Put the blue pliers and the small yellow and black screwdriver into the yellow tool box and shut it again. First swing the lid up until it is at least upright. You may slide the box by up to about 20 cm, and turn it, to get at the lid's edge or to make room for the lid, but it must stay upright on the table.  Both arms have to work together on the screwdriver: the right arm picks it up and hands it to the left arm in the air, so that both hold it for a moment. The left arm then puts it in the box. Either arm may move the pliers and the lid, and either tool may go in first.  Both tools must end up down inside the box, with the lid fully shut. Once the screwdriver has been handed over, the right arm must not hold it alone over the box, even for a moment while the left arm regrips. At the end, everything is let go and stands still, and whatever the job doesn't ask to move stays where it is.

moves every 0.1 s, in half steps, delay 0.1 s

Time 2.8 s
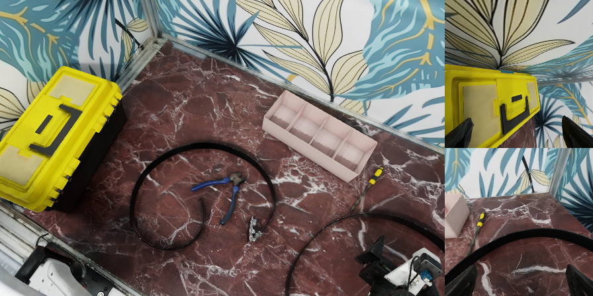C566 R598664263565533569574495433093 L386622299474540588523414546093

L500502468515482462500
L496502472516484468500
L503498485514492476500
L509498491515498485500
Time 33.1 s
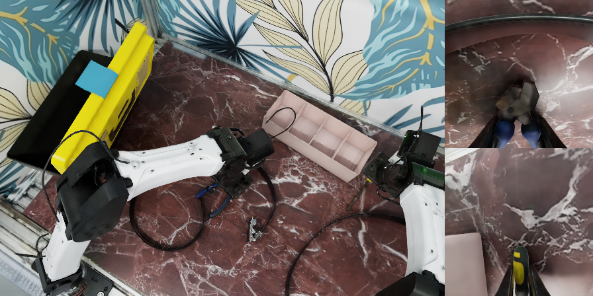C566 R605687317517591539572516432015 L506688309505600505567500426044

R509398495 L502404492
R504372495 L509370488
R501378493 L510364485
R496406481 L506370478
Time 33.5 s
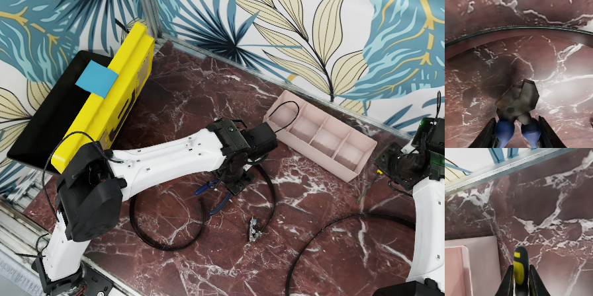C566 R608669320519588543572517433015 L507679309504600505568501427044

R492450473490498506490 L500390475
R487480464487498505490 L495404475
R488496466487498505490 L497422483
R494492481495498503490 L498436488502498495490
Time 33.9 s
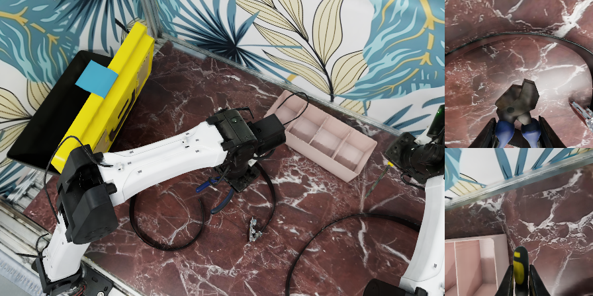C566 R607664318518590541572516433015 L507671307502600504568502426044

R500484491 L501442490502498492490
R501482497 L505444493504500491490
R502480499 L508446493503500489490
R502480499 L509446495505500488490
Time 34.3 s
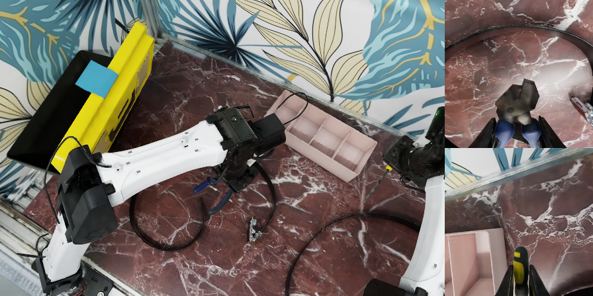C566 R606664317518590539572515432015 L506670307500600503568502426044

R502480499 L509446495505500488490
R502480499 L509446495505500488490
R502480499 L509446495505500488490
R503480501 L509446495505500488490
R503480501 L509446495505500488490
R501482502 L509448495505500488490
R498482501 L509458495504498491490
R498484501 L505476497
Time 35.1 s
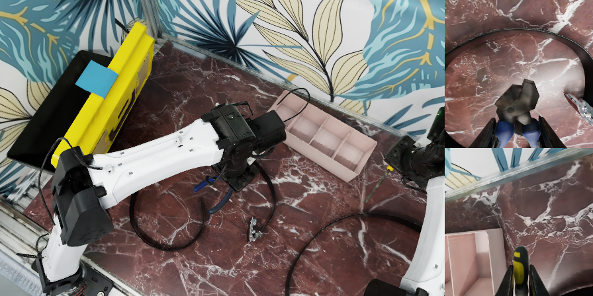C566 R607664316518590539572515432015 L507664306505600506568501426044

R498484501 L503496496
R498486501
R498486501
R498488501 L502504499
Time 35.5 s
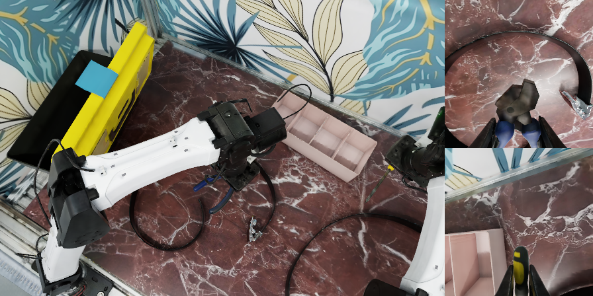C566 R607663316518590540572515433015 L507663306505600505568501427044

R498492501 L502504499
R498494501
R498496501
hold
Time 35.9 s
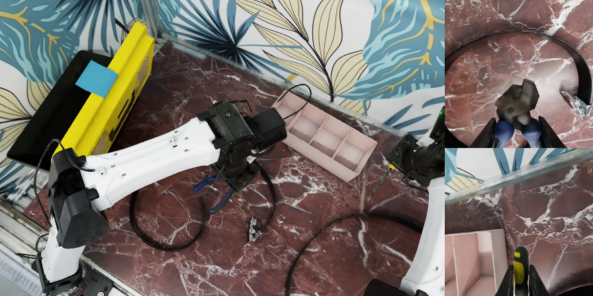C566 R607661317519589541572516433015 L507663306505600505568501427044

R497504499
R497508499
R497508499
R496508497
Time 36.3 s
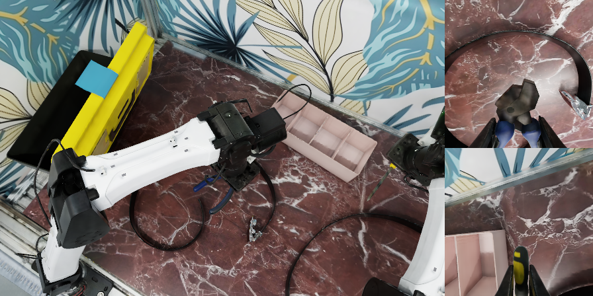C566 R607661317519589541572516433015 L507663306505600505568501427044

R496506497
R497504499
R497506499
R497504499
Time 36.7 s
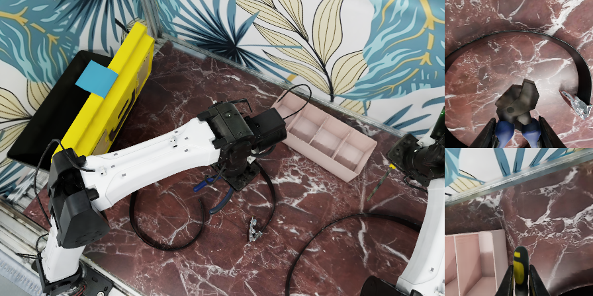C566 R607661317519589541572516433015 L507663306505600505568501427044

R497506499
hold
hold
hold
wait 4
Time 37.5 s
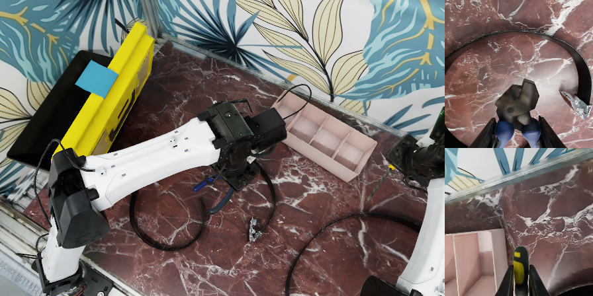C566 R606662316518589541572516433015 L507663306505600505568501427044

L493456508504508491490
L488410516507516480490
L477368524514522472490
L466330530521526463490
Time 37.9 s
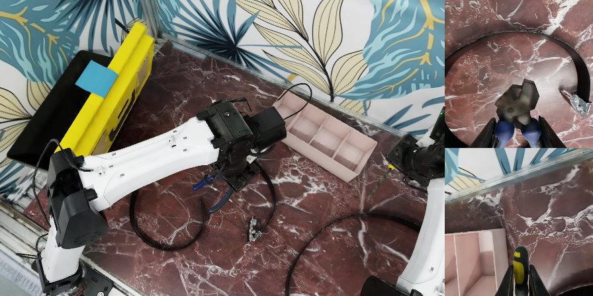C566 R606662317518589541573516433015 L506655307511599507564498423044

L471360526517520470490
L463370523519520473490
L457384522520522478490
L440378524525522479490
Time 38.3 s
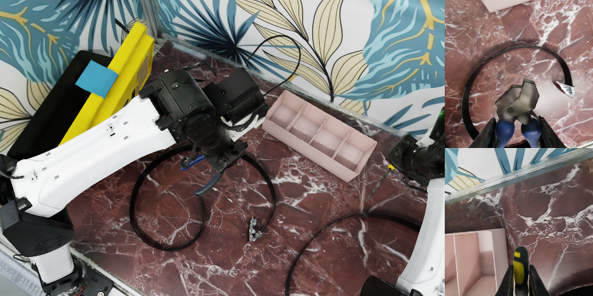C566 R606662317518590541573516433015 L500637311523596514558497418044

L429356533531520473490
L419346532537516472490
L414350530541516475490
L406368529540512482490
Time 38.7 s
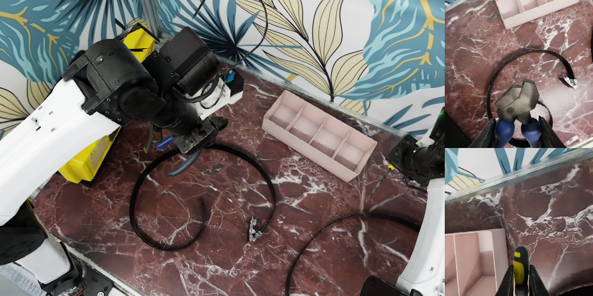C566 R606662317518590541573516433015 L489619315534591525554503416044

L403380531541508486490
L397390533543502490490
L391394534544498493490
L398408530542494497490
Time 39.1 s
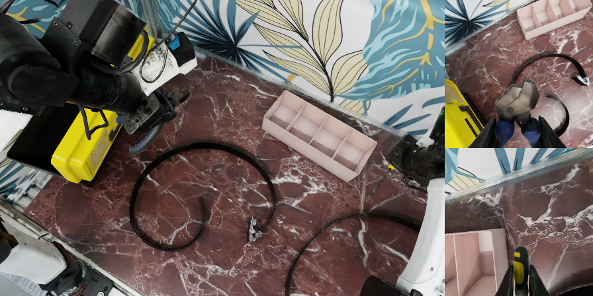C566 R606662317518590541573516433015 L472604320538584539556513418044

L406420529538492499490
L416432531535492501490
L441448526529494502490
L439452530527490503490
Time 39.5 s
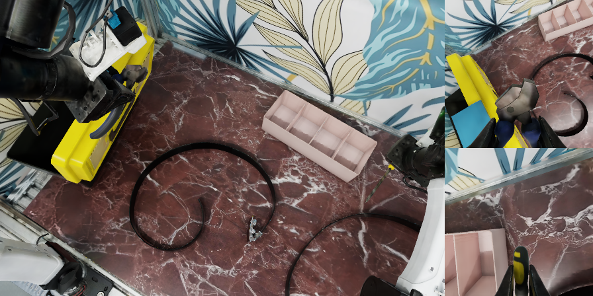C566 R606662317518590541573516433015 L458596323534579551561523424044

L432452529528486505490
L414448534531480506490
L432450526527486503490
L433458528525484504490
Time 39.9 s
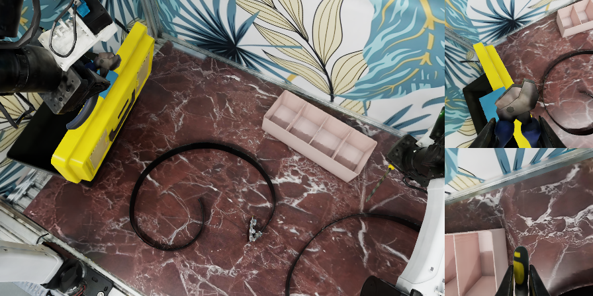C566 R606662317518590541573516433015 L447593327526577558566529431044

L429468537520480507490
L416476547519474510490
L435476539518480508490
L442490544514482508490
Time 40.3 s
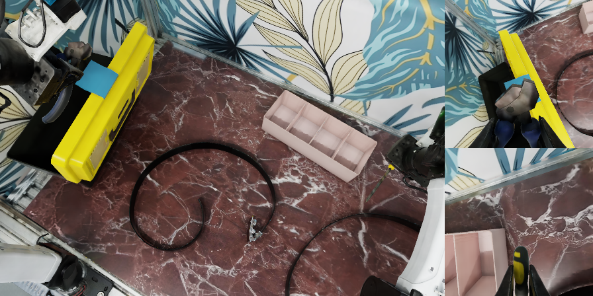C566 R606662317518590541573516433015 L436592330516576562573534440044

L444506552508482507490
L433520565504478507490
L451514560506484506490
L464524566502486503490
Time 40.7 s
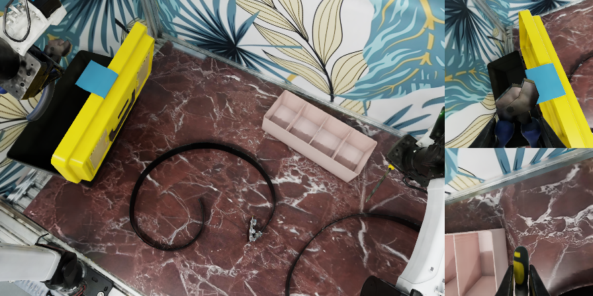C566 R606662317518590541573516433015 L427596334507580560578533447044

L467532569501488502490
L460546575496484500490
L468534566500488500490
L476538564499490498490
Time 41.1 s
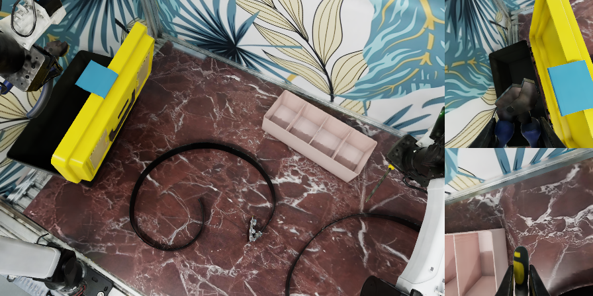C566 R606662317518590541573516433015 L421604341501584554581530451044

L479544560500490496490
L472558564496486493490
L478546558499488494490
L482550558498490492490
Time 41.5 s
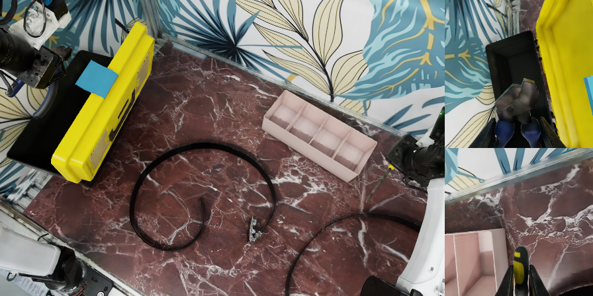C566 R606662317518590541573516433015 L418614346499589546584526453044

L486554556497490490490
L481568556493488488490
L484556550495490491490
L487560546495490491490
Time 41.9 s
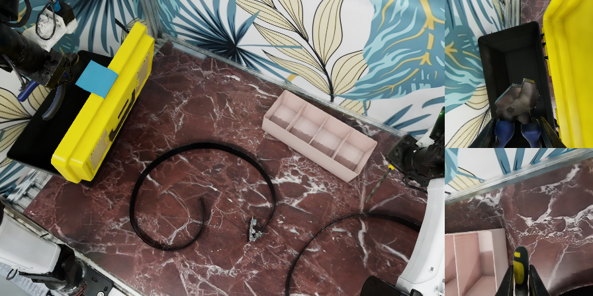C566 R606662317518590541573516433015 L415624350499592538587519456044

L488562544496490489490
L484576546493488488490
L484562541495490491490
L487568539495492491490
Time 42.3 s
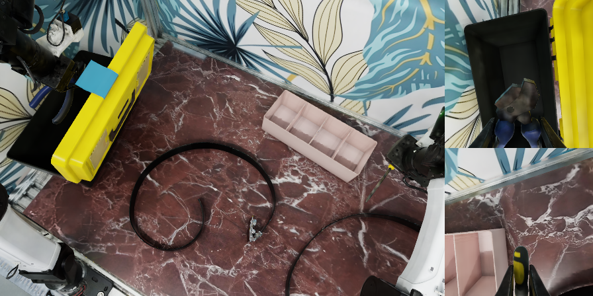C566 R606662317518590541573516433015 L414634354501595531590513459044

L489570534497492490490
L488582532494490490490
L487566530495490491490
L489570529498492492490
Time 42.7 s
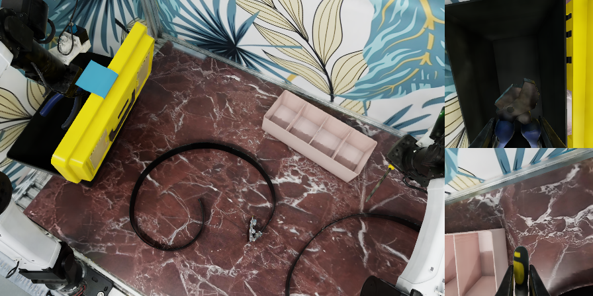C566 R606662317518590541573516433015 L413646355503597524592507461044

L489572525500492491490
L488586520497492490490
L489568522500492491490
L490572524501494493490
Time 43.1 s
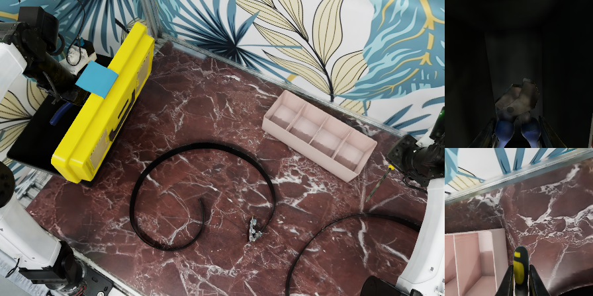C566 R606662317518590541573516433015 L412657356505598519593503464044

L493576520503494494490
L493588516503494494490
L491592512502494495490
L491582517504496495490
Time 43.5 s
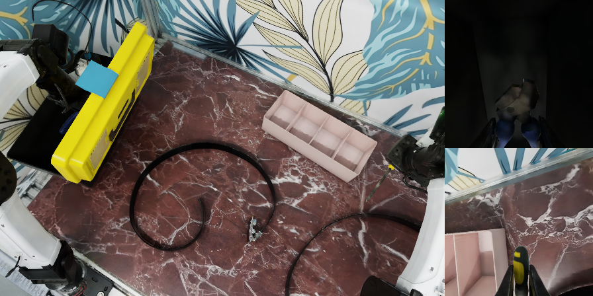C566 R606662317518590541573516433015 L411669355506599516594500465044

L492564518507496496490
L494550517510496497490
L494542515510496497490
L493538513507498496490
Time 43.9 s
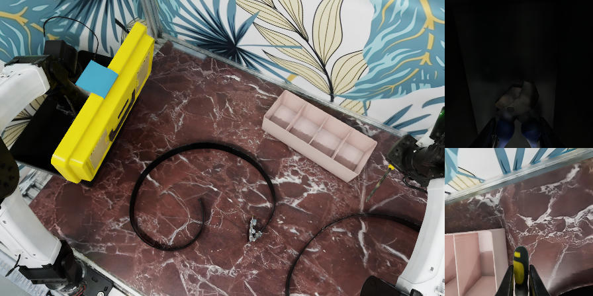C566 R606662317518590541573516433015 L411678355506598516594500466044

L493528513505498497490
L493526513505498497490
L495528507
L495530503
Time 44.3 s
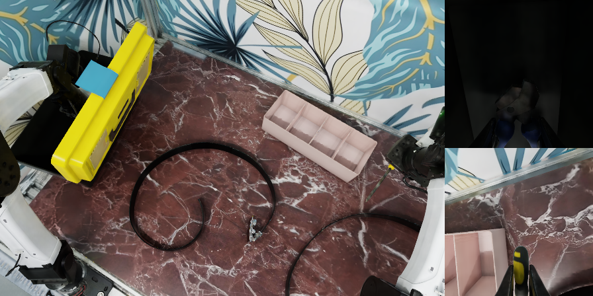C566 R606662317518590541573516433015 L411680356506598518594500466044

L495532503
L493532504
L494526506
L494520506
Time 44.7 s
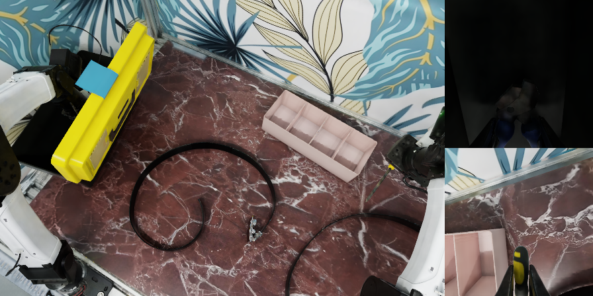C566 R606662317518590541573516433015 L411683356506598518594500466044

L494514506
L495514503
L495514503
L494514501
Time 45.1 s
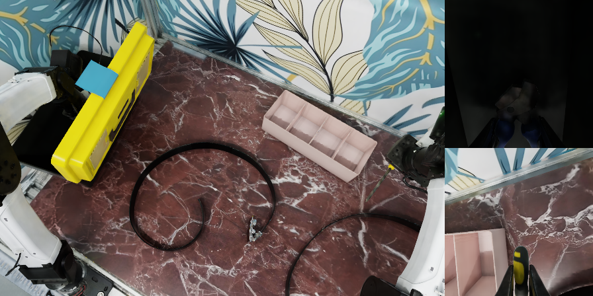C566 R606662317518590541573516433015 L411683356506598518594500466044

L494512501
L494512501
L494512501
L494512501
L494512501
L497512502
L497508502
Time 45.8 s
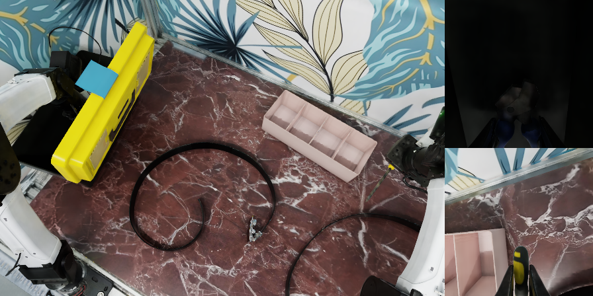C566 R606662317518590541573516433015 L410684356507598519594500467044

L499506503
L501506502
L501506502
L501506502
L501506502
L501506502
L501506502
L501506502
L501504502
L501504502
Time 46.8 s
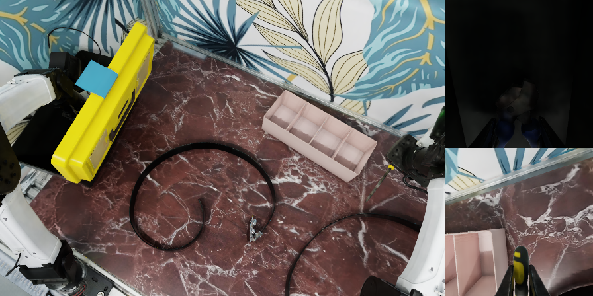C566 R606662317518590541573516433015 L410684356507598519594500467044

hold
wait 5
L501502502500500500527
L501502502500500500527
L500500500500500500524
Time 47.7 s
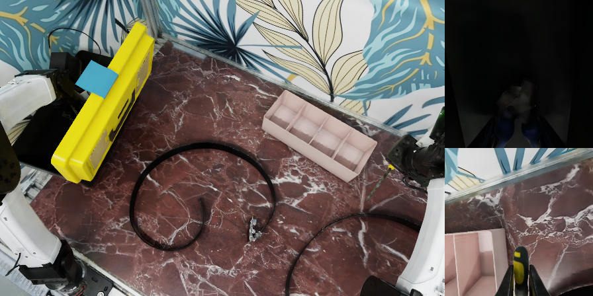C566 R606662317518590541573516433015 L411686357507598520594500467069

L499494494
L500492491
L499492489
R473490508505500509490 L498462492
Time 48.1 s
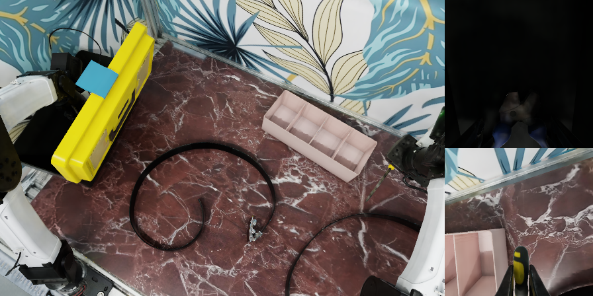C566 R606662317518589541573516433015 L411686358508598521594500467069

R445480517512498516490 L499434494
R419470523515498523490 L498406497
R422478521513498523490 L498408497
R409480521508496527490 L497402486
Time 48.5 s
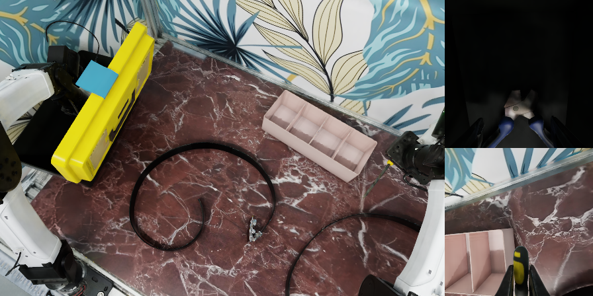C566 R601658319513588546571524434015 L411679361508597521594500467069

R432484513506496522490 L498424476
R456484507504498516490 L498436476
R476484502503500510490 L497448479
R483484498501500506490 L498454480
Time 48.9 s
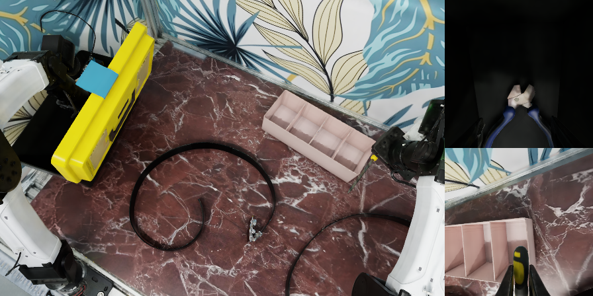C566 R595658321506588548571530436015 L411676359508598518594499467069

R485486497 L497454486
R486482499 L496452489
R487478501 L497452490
R487478501 L497452490
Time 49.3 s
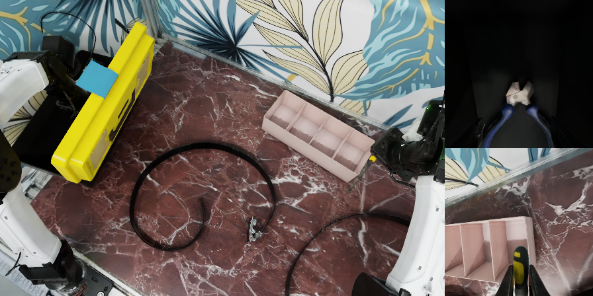C566 R594660320505589546570530435015 L411676359508598517594498467069

R488466502508500502490 L497452490
R488462502508500502490 L497452490
R488464502508500502490 L497452490
R487476501 L497452490
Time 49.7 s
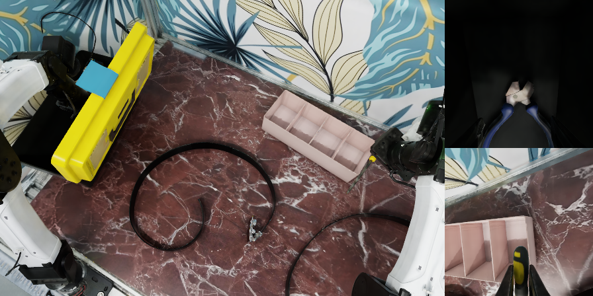C566 R594659321505588547570530436015 L411676359508598517594498467069

R487476501 L497452490
R487476501 L497452490
R488476500 L496456493
R487476501 L497470495
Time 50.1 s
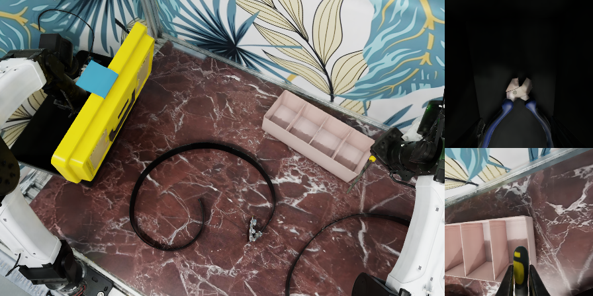C566 R594659321505588547570530436015 L411671358508598519594499467069

R488476500 L497490495
R488476500 L499506494
R487476501 L498510497
R487476501 L497508499
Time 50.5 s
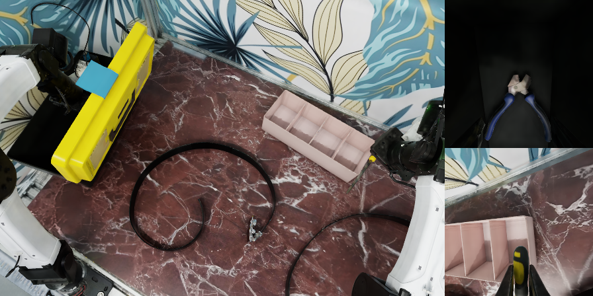C566 R594659321505588547570530436015 L411668358508598520594499467069

R488476500 L497508499
R488476500 L498508501
R488476500 L498508501
R488476500 L498508501
R488476500 L498508501
R488476500 L498508501
R487476501 L498508501
R488476500 L498508501
R488476500 L498508501
R488476500 L498508501
R488476500 L498508501
R488476500 L498508501
R486476503 L498508501
R482474508506500503490 L498508501
R476470518511500503490 L498508501
R466456533517500502490 L498508501
R453452547523498503490 L498506501
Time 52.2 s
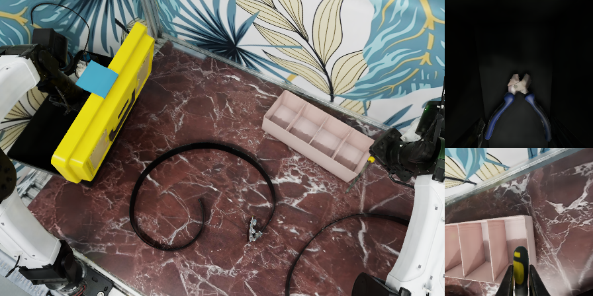C566 R594660321505588547569531435015 L410669358507598519595499467069

R441448558525498504490 L500508500
R431444566528496505490 L500506500
R425436572532496507490 L500508500
R419416577541496507490 L500506500
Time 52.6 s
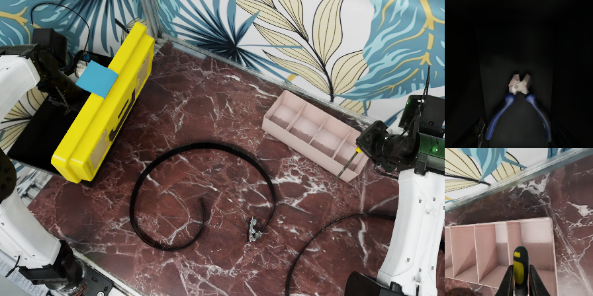C566 R584661330501585553570537439015 L410669358507598520595500467069

R411400579546496509490 L500508500
R403394577547496510490 L500508500
R392402574549496514490 L500506500
R381438566542494518490 L500506500
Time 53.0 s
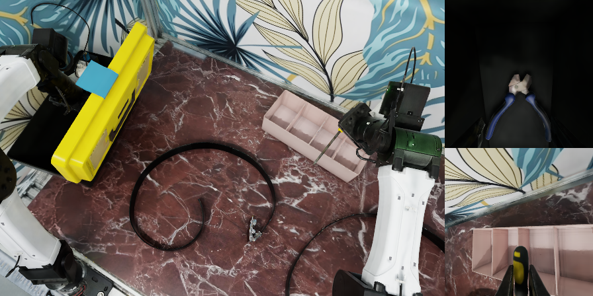C566 R572647340498572569570550450015 L410669358507598520595500467069

R374466557537492521490 L500506500
R366470547536490523490 L502506499
R360456537544490526490 L500506500
R357442523550490527490 L500506500
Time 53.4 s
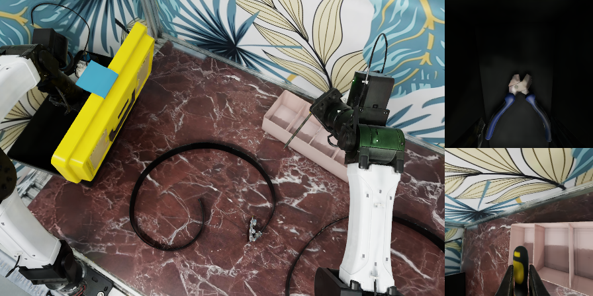C566 R553644347488564576568561459015 L410669358507598519595500467069

R355438508553488530490 L500504500
R354438490557488532490 L500504500
R354434469563488536490 L502504499
R357430449568488540490 L500504500
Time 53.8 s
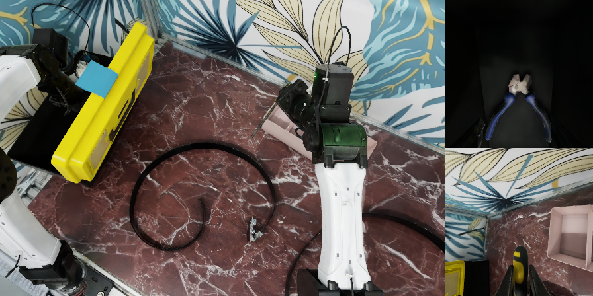C566 R532639350475557578563571469015 L410669358507598519595500467069

R360426430575490543490 L500504500
R366420408581492546490 L500504500
R375412387587494550490 L502504499
R379402366594496557490 L500504500
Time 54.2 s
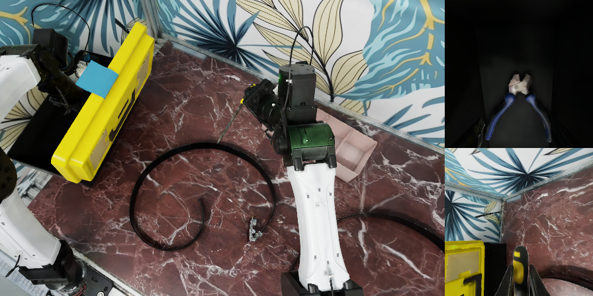C566 R514638348462554575559577475015 L410669358507598519595500467069

R364394340600492563490
R379402345600496561490 L502504499
R369418323602494567490
R385444331598498564490
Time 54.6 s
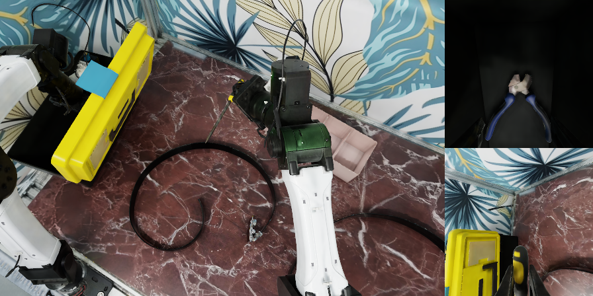C566 R507628345454549574556581481015 L410669358507598519595500467069

R377452310599498571490
R394468319595502568490
R406474324595506568490
R389468298599502575490
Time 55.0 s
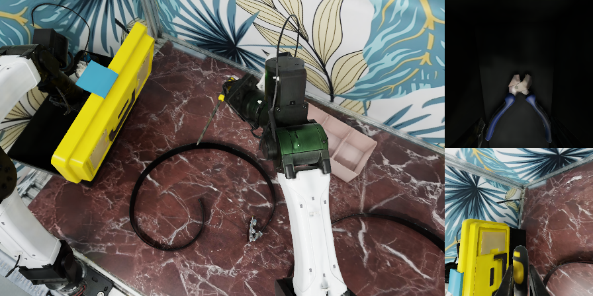C566 R503625343450547573554582484015 L410669358507598519595500467069

R390468300599502575490
R391472302599504575490
R391480305599504575490
R391488305597502574490
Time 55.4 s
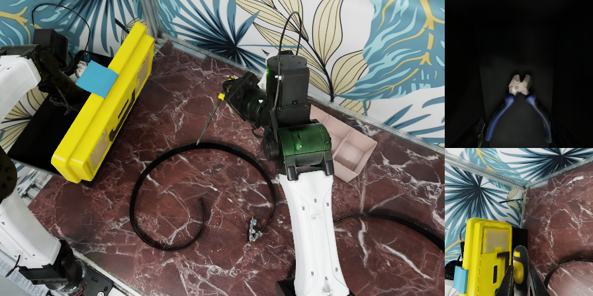C566 R503622342450546573554583485015 L410669358507598519595500467069

R392490306597502574490
R392490306597504574490
R393490308597504574490
R394490307597504574490
R394490307597504574490
R394490307597504574490
R394490307597504574490
R394490307597504574490
R394490307597504574490
R394490307597504574490
R394490307597504574490
R394490307597504574490
R394490307597504574490
R394490307597504574490
R394490307597504574490
R394490307597504574490
R394490307597504574490
R394490307597504574490
R394490307597504574490
R394490307597504574490
R394488307597504574490
R394488307597504574490
R394490307597504574490
R394488307597504574490
R394488307597504574490
R393488305597504574490
R394488307597504574490
R392488306597502574490
R393488305597504574490
R393488305597504574490
R393488305597504574490
R377482280600498581490
R365476255604494588490
R356472235605490593490
R348468216608488598490
R347464205609486600490
R356460205610490603490
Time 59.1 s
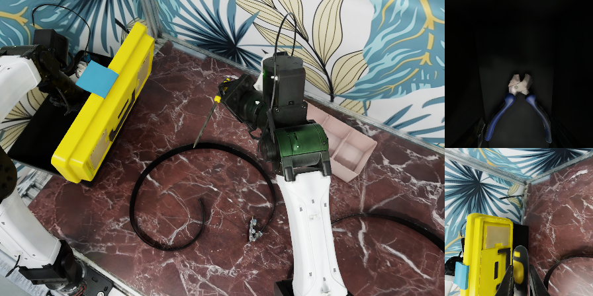C566 R499623340446547569554583485015 L410669358507598519595500467069

R367456210612494602490
R372456214613496604490
R373454216613498604490
R374454218615500603490
